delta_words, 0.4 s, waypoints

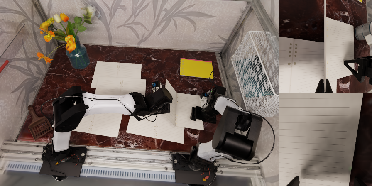R 330 840 368, -10 98 16, 99 12 -11, 76. L 142 745 389, 54 73 42, 83 -54 -12, 2. Camera 860, 2 85 53, 100 -2 0

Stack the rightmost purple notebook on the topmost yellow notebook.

R left 6 up 4 away 4 tipaway 1 tipleft 1 L left 18 up 9 away 8 tipnear 2 ccw 1 close 2
